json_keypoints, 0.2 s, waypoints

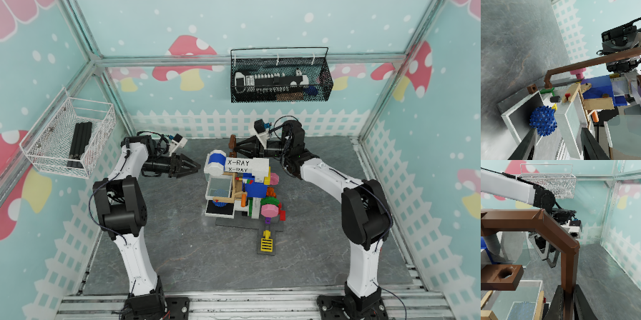R 429 49 289, 12 99 -6, 99 -12 0, 12. L 402 199 208, 9 -94 -32, -36 -33 87, 47. Camera -121 48 892, 63 -1 -77, -1 -100 0
{"right": {"points": [414.7, -69.5, 296.4, 412.7, 51.4, 288.9, 444.7, 47.6, 288.8]}, "left": {"points": [391.9, 312.3, 247.0, 390.2, 188.1, 237.8, 414.3, 210.3, 179.1]}}

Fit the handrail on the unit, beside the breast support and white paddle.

{"right": {"points": [415.1, -69.6, 293.3, 419.5, 50.5, 285.5, 439.4, 48.1, 285.4]}, "left": {"points": [391.8, 312.3, 247.1, 389.9, 187.9, 238.4, 414.3, 210.3, 179.0]}}
